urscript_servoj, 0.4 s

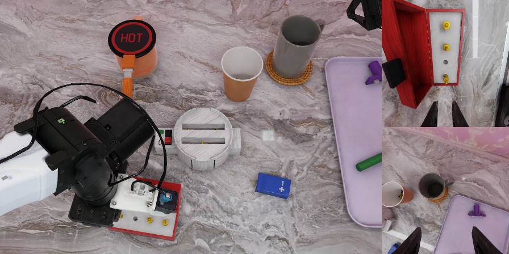R joints 1 101 105 -61 -10 -17, 438 -270 260, 52 18 -84, 33 -94 1, 64. L joints -42 82 56 -65 1 57, 164 150 96, -1 0 -100, -99 16 1, 18. Camera -5 1 723, 45 2 -89, 1 -100 -2
servoj([0.0261, 1.7647, 1.8251, -1.0667, -0.1745, -0.2922]) # right
rq_move(82) # right
servoj([-0.7411, 1.4249, 0.9756, -1.1270, 0.0204, 0.9921]) # left
rq_move(206) # left

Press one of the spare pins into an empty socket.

rq_move(81) # right
servoj([-0.7389, 1.4416, 0.9725, -1.1301, 0.0236, 0.9854]) # left
rq_move(207) # left
